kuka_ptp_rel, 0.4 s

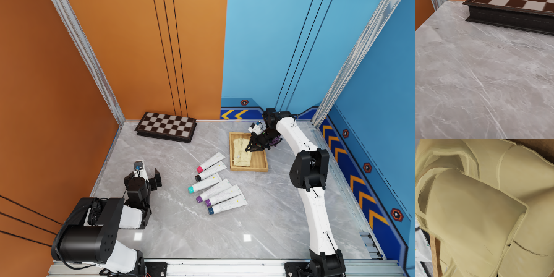R joints 8 150 144 -78 -34 6, 497 -137 54, -3 56 -83, 5 -83 -56, 11. L joints -1 90 14 59 -14 -1, 361 345 72, 92 23 -32, 22 -97 -8, 96. Camera -54 57 797, 64 1 -77, 0 -100 -1

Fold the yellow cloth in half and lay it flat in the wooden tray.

R: PTP_REL {A1 -1.59, A2 -2.27, A3 -6.71, A4 5.78, A5 -2.33, A6 0.76}
R: GRIP(0.0)
